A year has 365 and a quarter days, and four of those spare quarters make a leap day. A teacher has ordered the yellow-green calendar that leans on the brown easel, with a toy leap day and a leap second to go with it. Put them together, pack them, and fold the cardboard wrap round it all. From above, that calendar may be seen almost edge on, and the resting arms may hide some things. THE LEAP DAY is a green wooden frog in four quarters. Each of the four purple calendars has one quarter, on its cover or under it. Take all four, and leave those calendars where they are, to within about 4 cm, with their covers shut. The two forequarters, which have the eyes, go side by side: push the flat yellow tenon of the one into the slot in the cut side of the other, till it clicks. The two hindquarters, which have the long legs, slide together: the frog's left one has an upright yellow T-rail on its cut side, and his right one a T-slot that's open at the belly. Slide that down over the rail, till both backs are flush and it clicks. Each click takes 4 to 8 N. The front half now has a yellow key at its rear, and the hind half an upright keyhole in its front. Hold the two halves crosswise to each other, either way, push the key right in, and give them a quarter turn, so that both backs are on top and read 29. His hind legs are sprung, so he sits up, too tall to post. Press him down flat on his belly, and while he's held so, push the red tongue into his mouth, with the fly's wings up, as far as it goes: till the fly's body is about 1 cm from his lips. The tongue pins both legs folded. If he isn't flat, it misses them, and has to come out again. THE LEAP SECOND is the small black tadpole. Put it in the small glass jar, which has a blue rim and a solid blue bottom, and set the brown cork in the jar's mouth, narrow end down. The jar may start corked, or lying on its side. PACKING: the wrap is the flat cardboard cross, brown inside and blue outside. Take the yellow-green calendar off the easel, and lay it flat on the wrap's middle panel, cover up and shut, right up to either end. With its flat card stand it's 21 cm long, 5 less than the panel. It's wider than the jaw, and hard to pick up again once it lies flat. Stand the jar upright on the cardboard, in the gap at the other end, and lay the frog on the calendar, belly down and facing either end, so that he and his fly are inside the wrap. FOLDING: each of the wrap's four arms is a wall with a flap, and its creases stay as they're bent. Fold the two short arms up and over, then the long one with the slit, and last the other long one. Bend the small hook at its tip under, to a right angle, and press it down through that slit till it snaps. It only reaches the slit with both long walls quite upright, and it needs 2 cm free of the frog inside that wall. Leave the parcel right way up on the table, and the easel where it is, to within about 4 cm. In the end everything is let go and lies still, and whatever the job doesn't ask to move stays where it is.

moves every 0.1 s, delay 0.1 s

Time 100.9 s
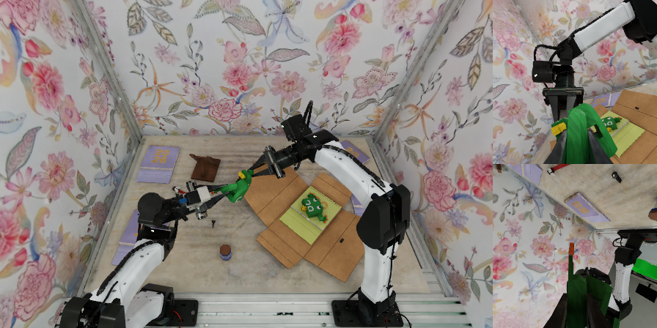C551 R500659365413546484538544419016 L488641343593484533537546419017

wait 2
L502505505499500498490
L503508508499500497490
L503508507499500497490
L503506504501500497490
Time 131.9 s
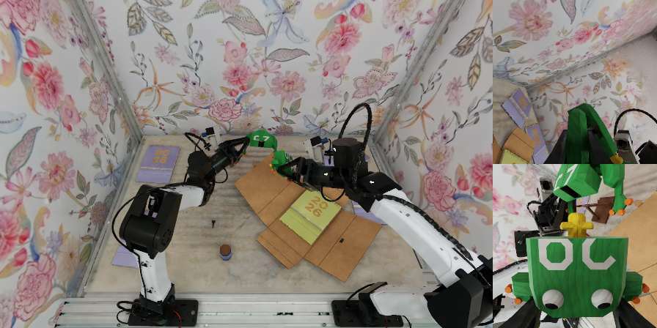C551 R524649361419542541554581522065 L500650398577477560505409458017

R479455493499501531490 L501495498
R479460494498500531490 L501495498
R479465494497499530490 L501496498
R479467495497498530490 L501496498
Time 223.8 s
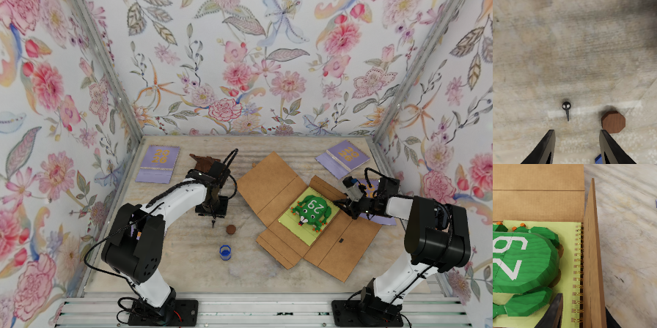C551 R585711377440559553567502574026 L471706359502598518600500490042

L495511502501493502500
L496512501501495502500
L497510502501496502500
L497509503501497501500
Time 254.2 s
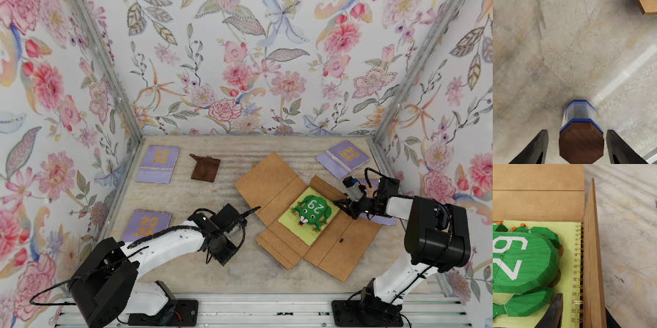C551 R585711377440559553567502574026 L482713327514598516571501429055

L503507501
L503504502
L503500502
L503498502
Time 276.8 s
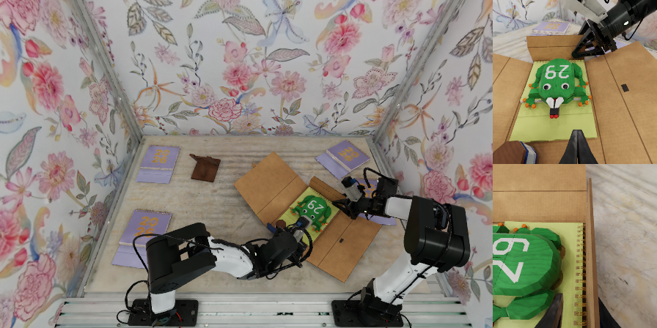C551 R584711377439559553567503574026 L547698338566539564569501428000

R496499497 L495535491493504511500
R496499496 L495535491493503511500
R496499497 L495535491493503511500
R496499497 L495535492493503511500
R496499497 L495535492493503511500
R496499497 L495535491493503511500
R496499497 L495535491493503511500
R496499497 L495535491493503511500
R496499497 L495535491493504511500
R496499498 L495535492493503511500
R497499498 L495535491493503511500
R497499498 L495535491493503511500
R497499498 L495535491493503511500
R497499498 L495513494494503510500
R497499498 L496491496494504508500
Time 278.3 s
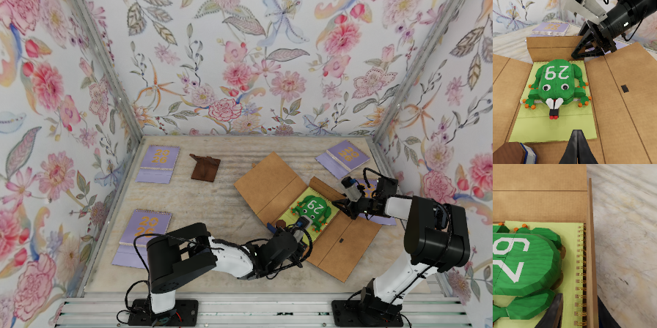C551 R584711377439559553567503574026 L547698338566539564569501428000

R497499498 L489489486494503508500
R498499499 L484487476495502506500
R502499501 L481490467496502502500
R504499502 L475500462497501502500
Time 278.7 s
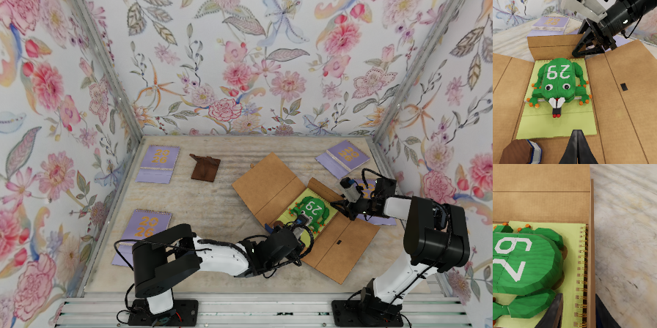C551 R582711376437559550565505576026 L544694335565545561568502427000

R504499502 L471508465497500502500
R504499502 L474506471
R504500502 L481502480
R505500503 L492506489
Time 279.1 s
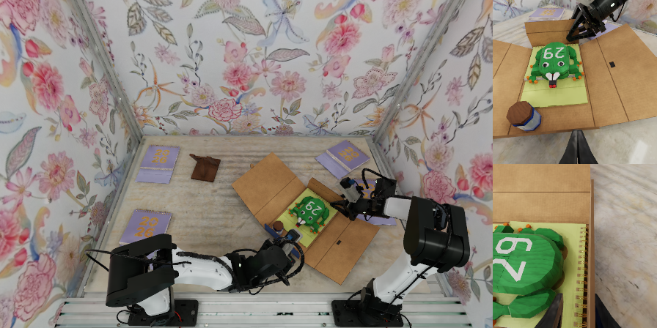C551 R582711375437559550565505576026 L535696325565548559566503425000

R505500503 L498511495
R505500503 L502514497
R505500503 L504512497
R505500503 L506508499
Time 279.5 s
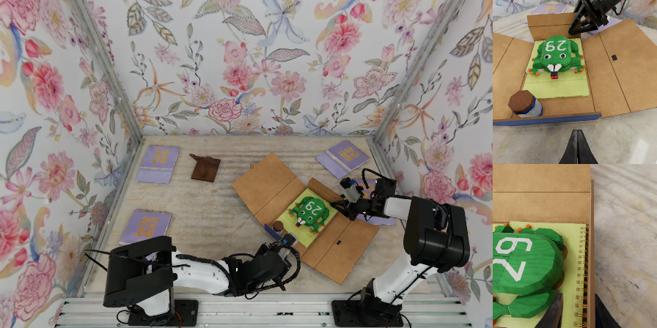C551 R582711375437559550565505576026 L533699324564548560567504426000

R504500503 L508504500
R504500503 L509504502499501497500
R504500503 L510505502499502498500
R504500503 L511504503499502497500
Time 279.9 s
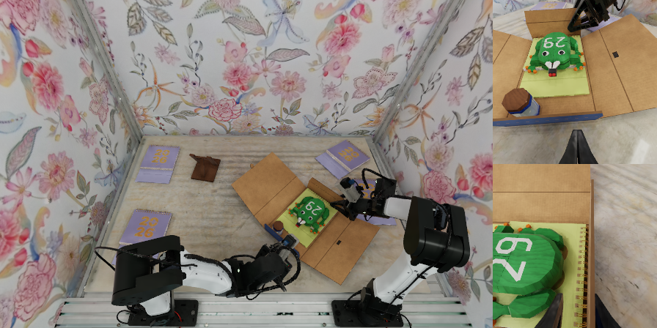C551 R582711375437559550565505576026 L534702324564548561568503426000

R504500503 L511502504499502497500
R504500503 L511500501500503497500
R503500503 L510497499500503497500
R503500502 L510496498499503497500
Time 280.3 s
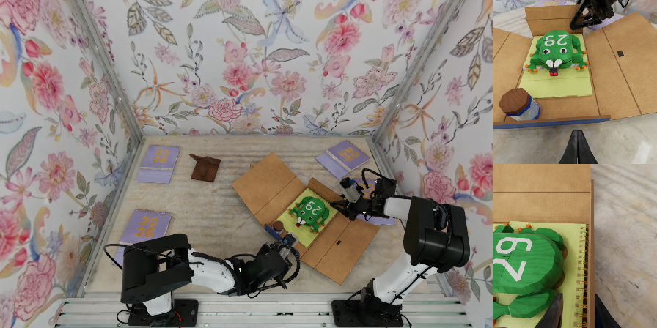C551 R582711375437559550565505576026 L534703326563548561568503427000

R503500503 L509497497499503498500
R503500502 L508498497499502498500
R502500502 L508498497
R502500502 L508498498
R502500502 L507498497
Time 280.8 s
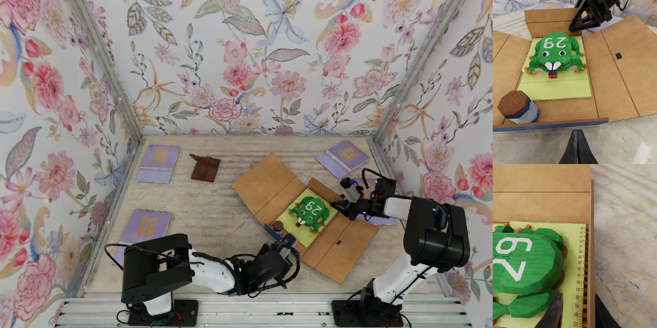C551 R582711375437559550565505576026 L535703326564547561568503427000

R502500502 L507499497
R502500502 L507498497
R502500502 L507498497
R502500502 L507499497
R502500502 L507499497
R502500502 L507499497
R502500502 L507499497
R502500502 L507499497
R502500502 L507498497
R502500501 L507497497
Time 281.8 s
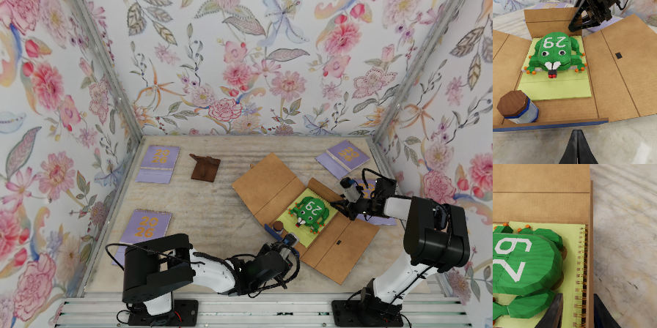C551 R582711376437559551565505576026 L535703326564547561568503427000

R502500501 L507497497
R502500501 L507497498
R502500501 L507497497
R502500501 L506497498
L505498498
L505498498
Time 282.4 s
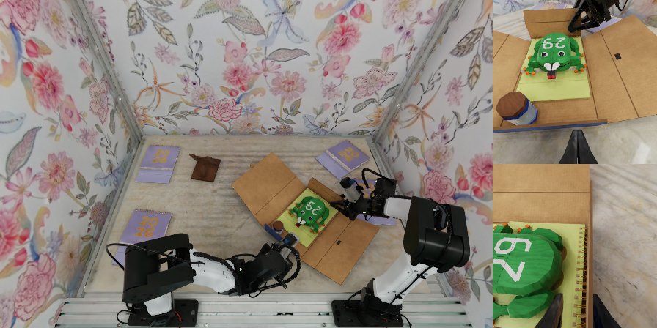C551 R582711376437559551565504576026 L535703326564547561568502426000

L505498498
L505498498
L505498498
L504498498
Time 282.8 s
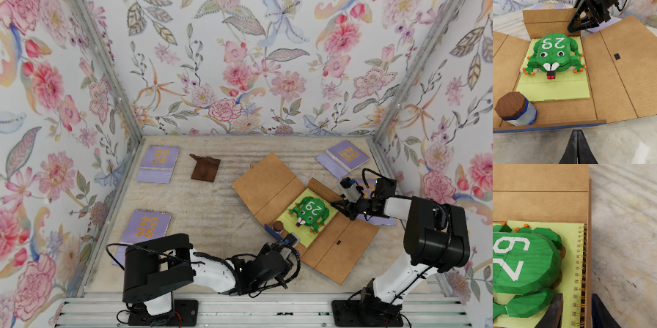C551 R582711376437559551565504576026 L536703326565547560567502426000

L503499498
hold
hold
R499498501502502498500 L500497503
R498497500503504497500 L499495505501501499500
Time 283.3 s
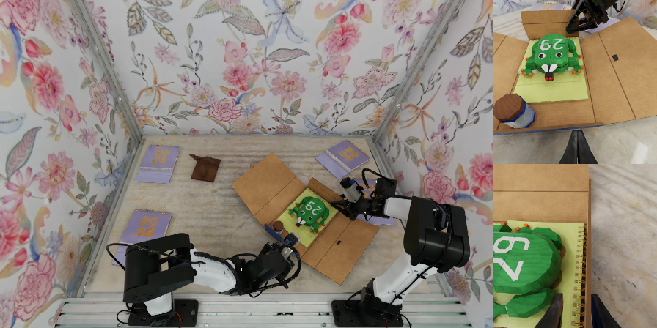C551 R582711376438559551565504575026 L536703325565546560567502426000

R497498499502504498500 L504492508
R496499498 L508490511
R495502498500500500500 L511489513
R494503496499499501500 L511491513
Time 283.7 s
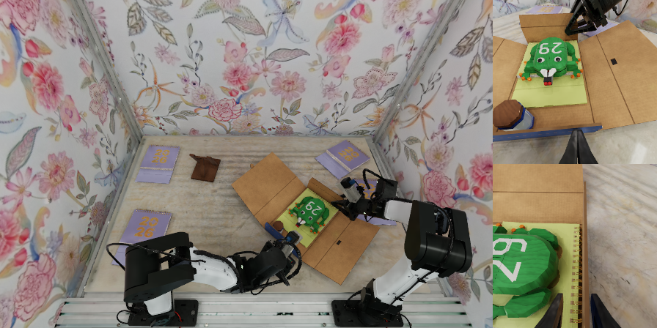C551 R583710376441559555568501573026 L538702326567546559566501425000

R493503495 L506496511
R492503495498498502500 L502499509500499502500
R493503495498498502500 L501503508500499503500
R494502496 L501505509500499504500
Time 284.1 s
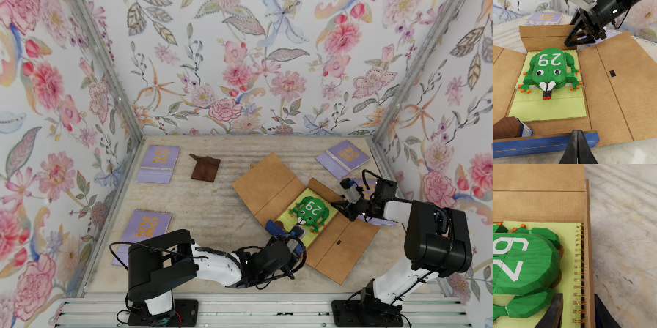C551 R582711375441559554568501573026 L541698330568544559566500425000

R494502496 L500508509500499505500
R494502496 L499511509500500505500
R494502496 L498514508499500506500
R494502496 L496517507499500507500
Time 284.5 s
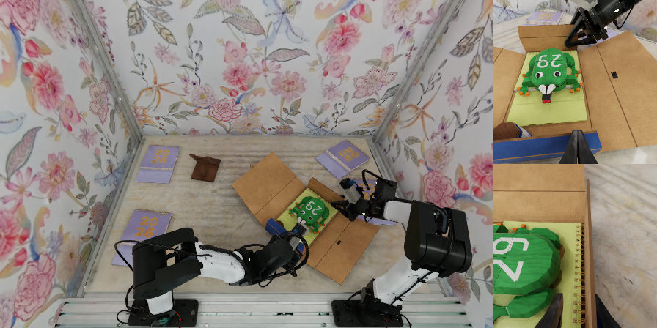C551 R582711375441559554568501573026 L543699331567545559566500425000

R495502496 L495520506498500508500
R496502497 L494523505498500508500
R496502497 L493522504498499508500
R496502497 L492523504498499508500
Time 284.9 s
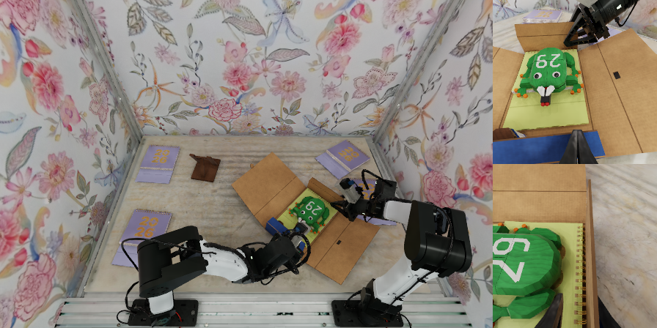C551 R582711375440560554568502573026 L544700333567546558566500425000

R496502497 L492524503498500508500
R496502497 L492524503498500508500
R496502497 L492523503498500507500
R496502497 L492522503498500507500
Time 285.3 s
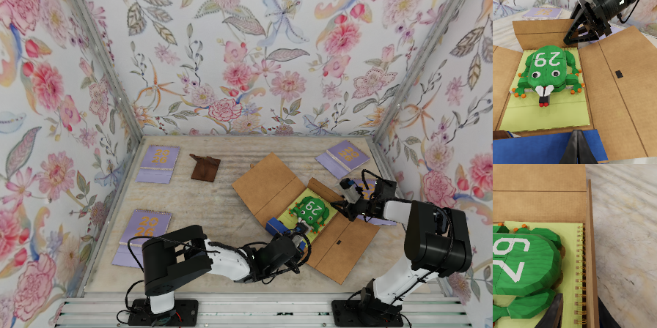C551 R582711375440560554568502573026 L545702333567546558566501424000

R496502497 L492519503498499506500
R496501497 L493515503499499504500
R496501497 L493514503499499504500
R496502497 L492514502499499505500
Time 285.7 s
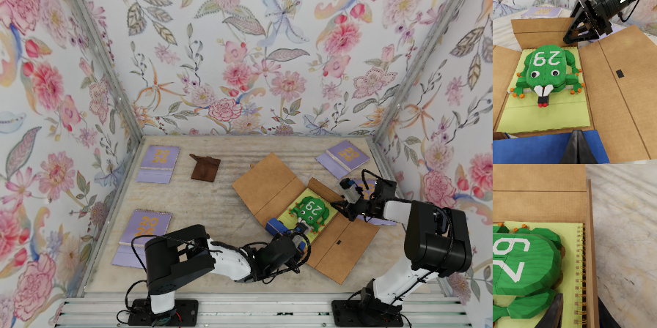C551 R582711375440560554568502573026 L545703334567546558566500424000

R496502497 L492514502499499505500
R496501497 L491514502499499505500
R496501497 L492514502499499505500
R496501497 L491514502499499505500
R496502497 L491514502499499505500
R496502497 L491514502499499505500
R496501497 L491514502499499506500
R496502497 L491514502499499506500
R496502497 L491514502499499506500
R496502497 L491514502499499506500
R496502497 L491515502499499506500
R496502497 L491514501499499505500
R497501497 L491514501498499505500
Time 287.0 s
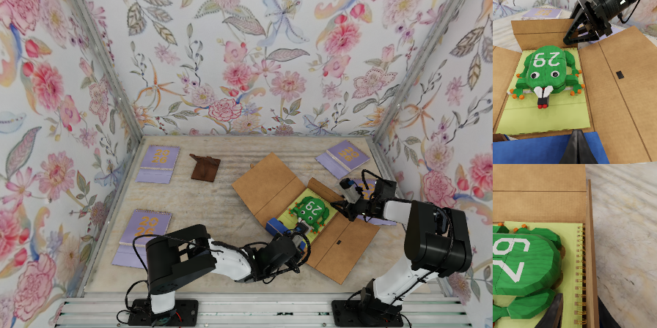C551 R582711375440559554568502573026 L546703334567545558566500424000

R497501497 L492513501498499505500
R497501497 L492513501499499505500
R497501497 L492513501499499505500
R497501497 L492513501499499505500
R497501497 L492513501499499505500
R497501497 L492513501499499505500
R498501497 L492512501499499505500
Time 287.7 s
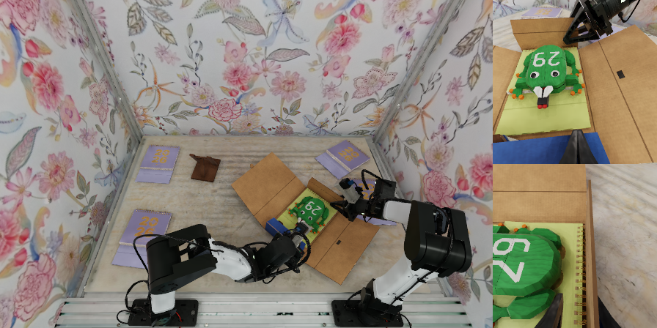C551 R582711375440559554568502574026 L546703334567546558566501424000

R499501498 L493510500499499504500
R500501498 L493509499499499504500
L494508499499500503500
L494508499499499503500
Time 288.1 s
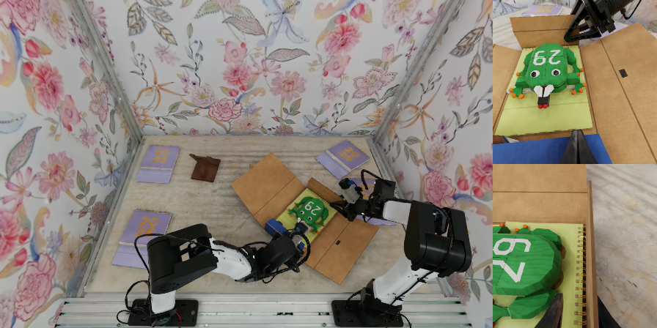C551 R581711375440559554567502574026 L545704335566546559566501425000

R503488505503502497500 L494508499499499503500
R506474512506503494500 L494508499499500503500
R506463511506503494500 L494508499499499503500
R507454510506503494500 L495507498
R510463512506503495500 L496506497
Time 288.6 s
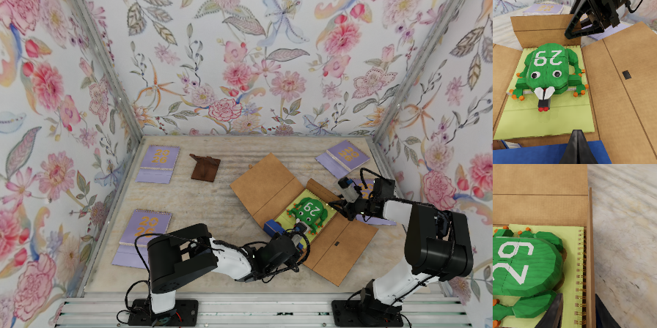C551 R580707374440560553567502574026 L545705335566547559566501425000

R512479512506503495500 L496506497
R513494511504504495500 L496506497
R513500510503504495500 L496506497
R507503502500503498500 L496506497
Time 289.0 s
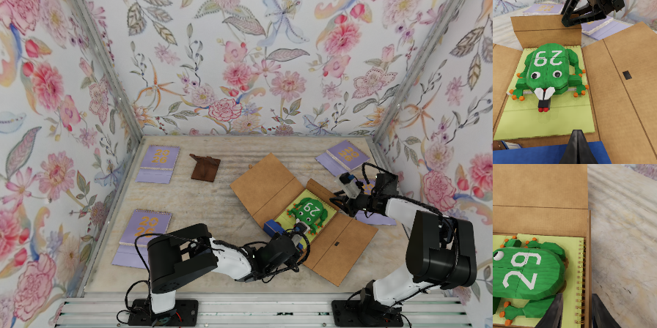C551 R579702375439559553566501575026 L545705335566547559566501425000

R502504496498501500500 L496506497
R499506492496500501500 L496506497
R497506490495500502500 L496506497
R499505492497501500500 L496506498
R501505494499502498500 L497505498
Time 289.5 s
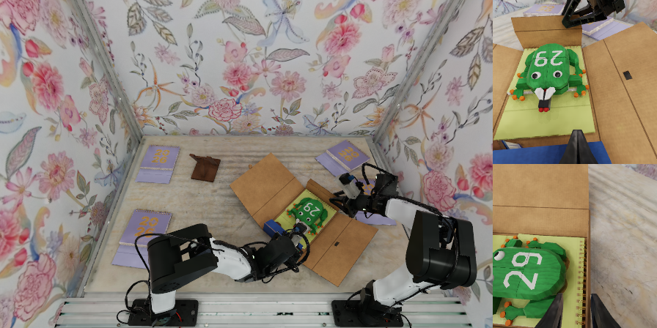C551 R578702374439559553566502575026 L544705335566547559566502425000

R502506494499503497500 L497505498
R502508493497503497500 L498504498
R501510492496503497500 L498505498
R501511491495503497500 L498505498
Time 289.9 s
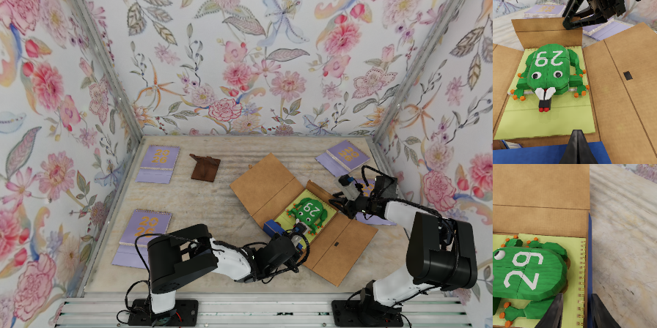C551 R578703374439558554566500575026 L544705335565546560567502425000

R500513490494503498500 L498504498
R500515489493503498500 L498505498
R499517489493503498500 L498505498
R500518489493503498500 L498504498
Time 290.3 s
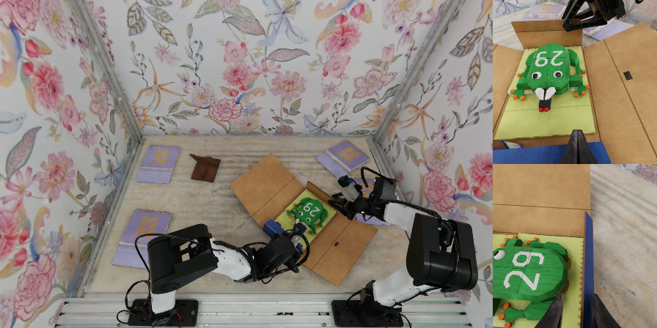C551 R577703373439557555566498575026 L544705335565546560567502425000

R501517489493503498500 L498504498
R502516490492503498500 L498504498
R502516490492503498500 L498504498
R502516490491503498500 L498504498
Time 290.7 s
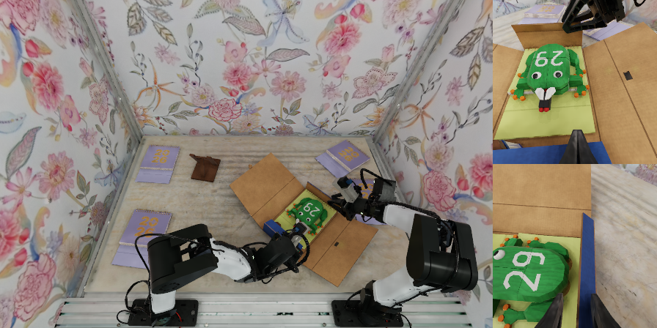C551 R577704373439557556566497575026 L544705335565546560567502425000

R502515490491503498500 L498505498
R502515490491503498500 L498504498
R502516490491503498500 L498504498
R502516490491503498500 L498504499
R504501493494503499500 L498504499
R505487497496503500500 L498504499
R506478498497503501500 L498504498
R508470501499503501500 L498504498
R505479499500503499500 L498504498
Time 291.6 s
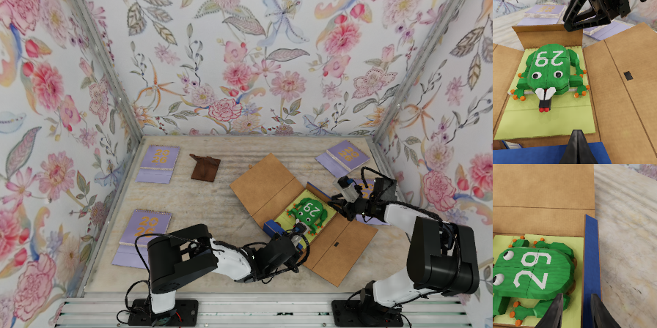C551 R576702371438558553566503575026 L544705335565547560567502426000

R502487498501503496500 L498504499
R503500501502503495500 L498504498
R506509504502504495500 L498504498
R512510508502505495500 L498504498
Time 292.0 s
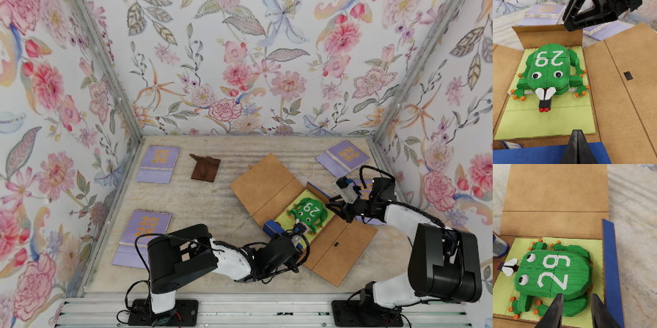C551 R572701366434558548564509576026 L544705335565547560567502426000

R513508511503506494500 L498504499
R513506511504505493500 L498504499
R513506510503505493500 L498504498
R514505511504506493500 L498504498
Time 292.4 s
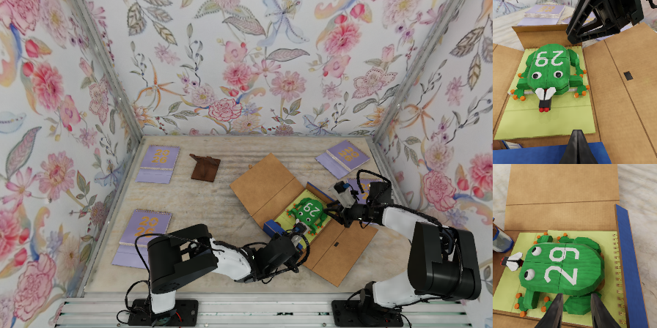C551 R571705364434560545564513576026 L544705335565547560567502426000

R516506513505506492500 L498504498
R516507513505507491500 L498504499
R517506517507507490500 L498504499
R518505518508507490500 L498504498
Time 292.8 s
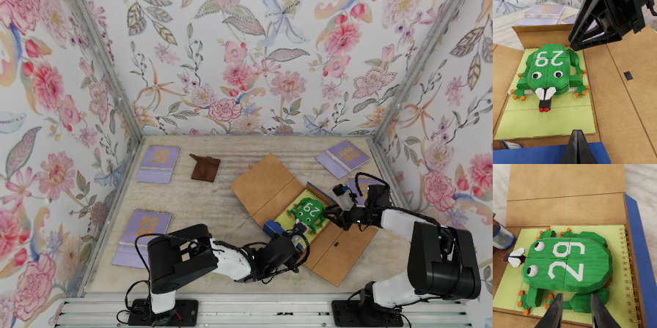C551 R570707362434561544564515576026 L544705335565547560567502426000

R519503520509507490500 L498504498
R520502521509507490500 L498504498
R519499521509507491500 L498504499
R519498520508507491500 L498504499
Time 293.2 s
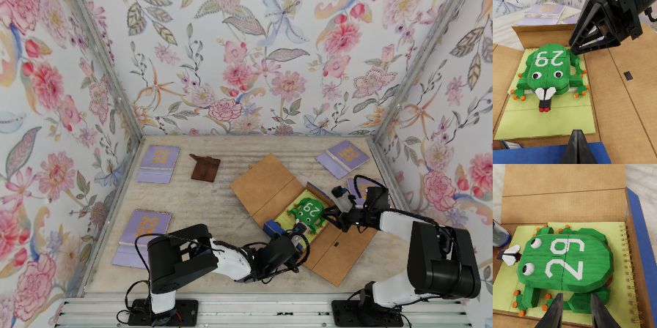C551 R570709362435561545565513575026 L544705335565547560567502426000

R518498519507506492500 L498504498
R518498519507506492500 L498504498
R518498518507506492500 L498504498
R518497518507506492500 L498504499
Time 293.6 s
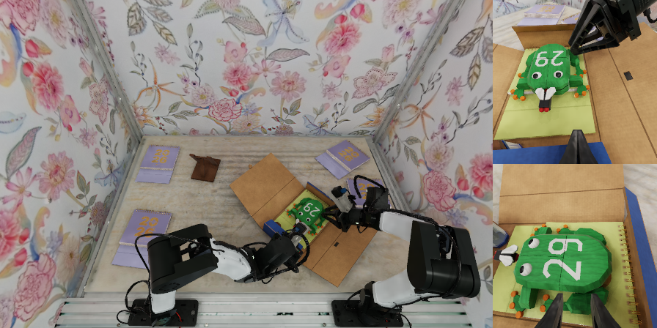C551 R571709362435561546565512575026 L544705335565547560567502426000

R518497518507506492500 L498504499
R518497518507506492500 L498504499
R518497518507506492500 L498504498
R518497518507506492500 L498504498
R518497518507506492500 L498504498
R515497516506505493500 L498504498
R513497513505504494500 L498504499
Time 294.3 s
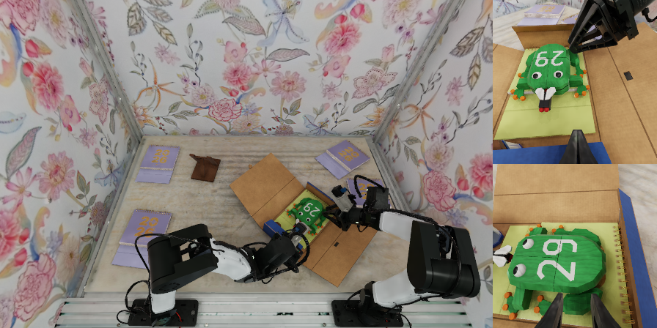C551 R572709364438561548566509574026 L544705335565547560567502426000

R509497510503503496500 L498504499
R507497508503502497500 L498504499
R506497507502502498500 L498504498
R506496507502502498500 L498504498
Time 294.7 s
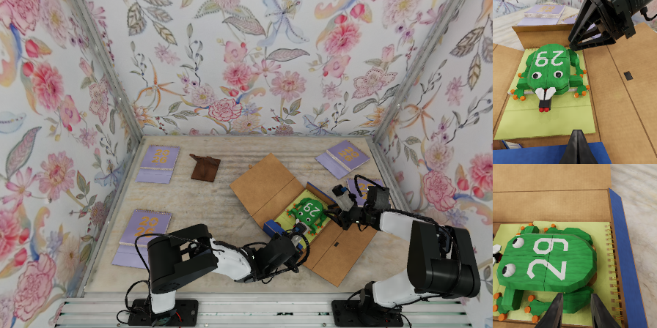C551 R573709365440562550568506573026 L544705335565547560567502426000

R505497506502502498500 L498504498
R505497506502502498500 L498504499
R505497506502501498500 L498504499
R505497506 L498504498
R505497505 L498504498
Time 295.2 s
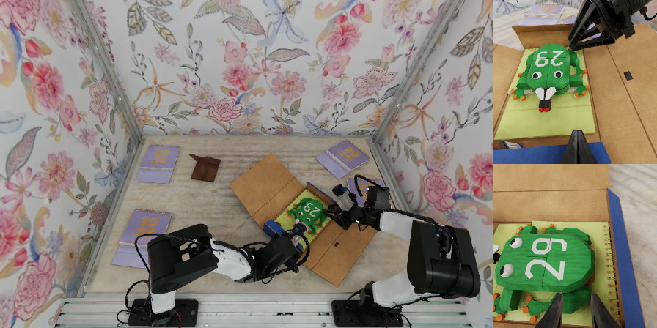C551 R573709365441562551568505573026 L544705335565547560567502426000

R505497505 L498504498
R504496505 L498504499
R504496505 L498504499
R504477504504503499495 L498504498
R504457502507504499495 L498504498
R505449506508504499490 L498504498
R505449510508504499490 L498504498
R507473516503503500491 L498504499
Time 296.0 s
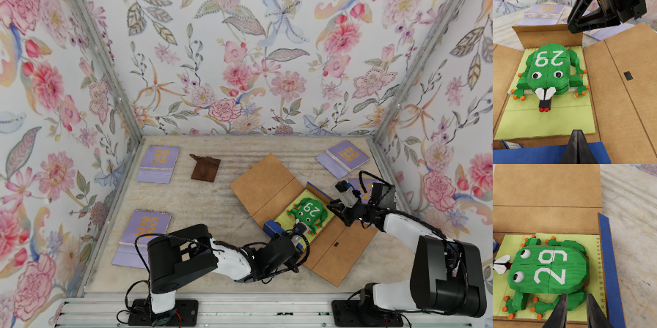C551 R574701366442559555569500572018 L544705335565547560567502426000

R507492516499503500494 L498504499
R508501517498502500500 L498504498
R508502517 L498504498
R508497515 L498504498
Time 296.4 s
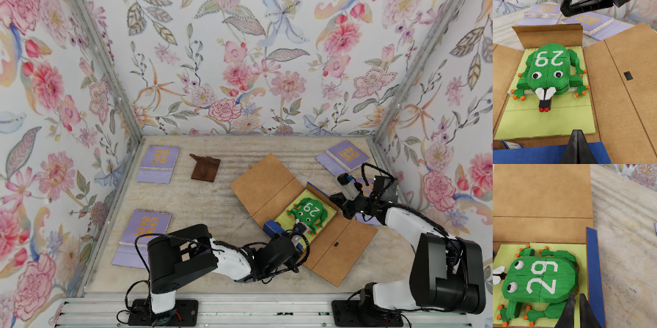C551 R575696371442558557570500571004 L544705335565547560567502426000

R507496512501502499496 L498504499
R506498510 L498504499
R505501510 L498504499
R505502510 L498504498
